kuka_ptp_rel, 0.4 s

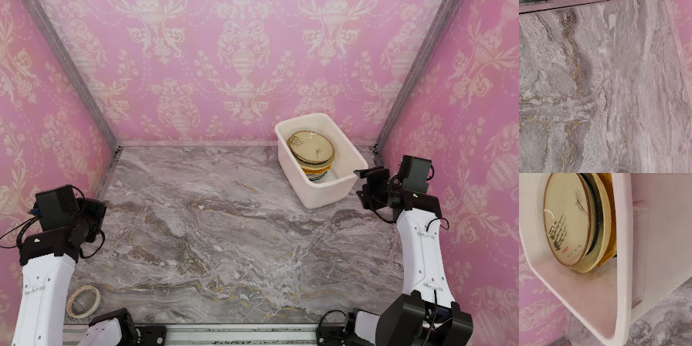R joints -18 73 67 -38 -30 65, 363 -336 248, 74 27 -62, -58 -20 -79, 61. L joints 17 54 54 -42 0 -60, 277 393 229, 70 23 -68, 71 -30 63, 29. Camera -109 -46 883, 62 0 -78, 0 -100 0

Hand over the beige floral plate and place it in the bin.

R: PTP_REL {A1 -2.44, A2 -1.32, A3 -1.56, A4 -0.34, A5 -1.74, A6 -1.42}
R: GRIP(61.5)
L: GRIP(29.4)
